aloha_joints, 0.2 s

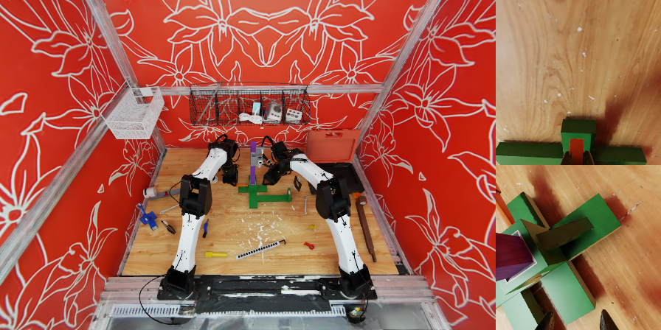R joints 25 137 121 -56 -23 -28, 458 -23 62, 9 47 -88, 84 -51 -19, 34. L joints -16 138 128 -78 11 -107, 444 136 61, -4 -20 -98, 100 1 -4, 10. Camera -138 59 881, 65 1 -76, 0 -100 -1
[-0.281, 2.417, 2.229, -1.359, 0.198, -1.870, 0.10, 0.442, 2.395, 2.105, -0.980, -0.409, -0.485, 0.35]

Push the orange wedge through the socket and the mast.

[-0.281, 2.413, 2.234, -1.364, 0.198, -1.870, 0.00, 0.442, 2.395, 2.105, -0.980, -0.409, -0.485, 0.35]
